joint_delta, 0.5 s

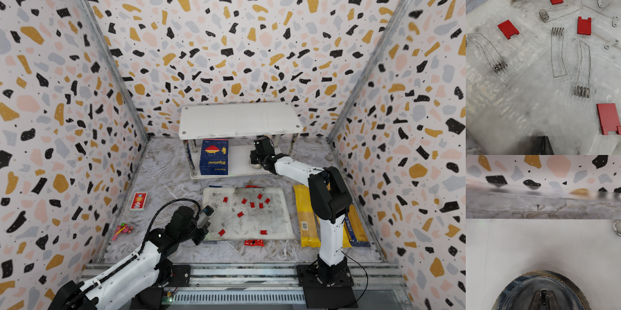R joints 27 118 85 -8 18 14, 520 -89 125, 78 6 -62, 9 -100 2, 6. L joints -32 43 10 -12 11 12, 180 148 59, 48 -55 -69, -75 -66 0, 0. Camera -127 57 864, 65 -2 -76, -1 -100 1

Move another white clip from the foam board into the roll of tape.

R500496497504498501495 L502502499496498502500
